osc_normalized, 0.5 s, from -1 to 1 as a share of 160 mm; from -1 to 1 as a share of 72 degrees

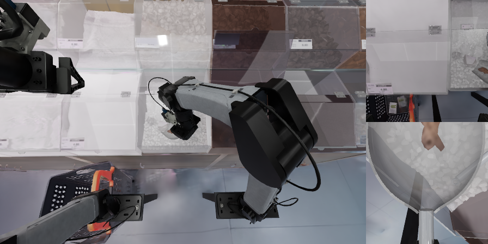R 248 -35 128, -16 -13 -98, 77 -63 -4, 12. L 277 271 415, 48 0 -88, -2 -100 -2, 92. Camera 51 -3 671, 43 -2 -90, -2 -100 2

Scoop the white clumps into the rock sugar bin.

[-0.002, 0.002, 0.001, -0.004, 0.002, -0.003, 1.00, 0.000, 0.000, 0.000, 0.000, 0.000, 0.000, -1.00]
